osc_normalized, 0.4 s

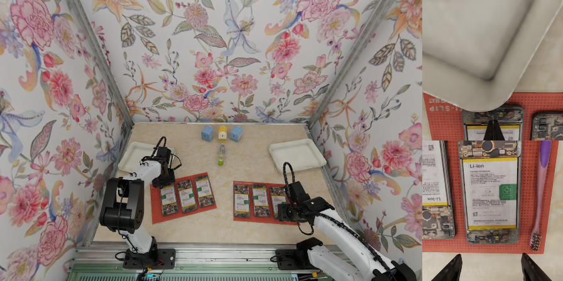R 163 -265 59, 24 -1 -97, -4 -100 0, 57. L 323 286 34, 18 6 -98, 26 -97 -1, 0. Camera -113 67 913, 63 -1 -78, 0 -100 1

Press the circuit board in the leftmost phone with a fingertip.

[0.000, 0.000, 0.000, 0.000, 0.000, 0.000, -0.23, 0.017, -0.001, -0.027, 0.000, 0.000, 0.000, 1.00]
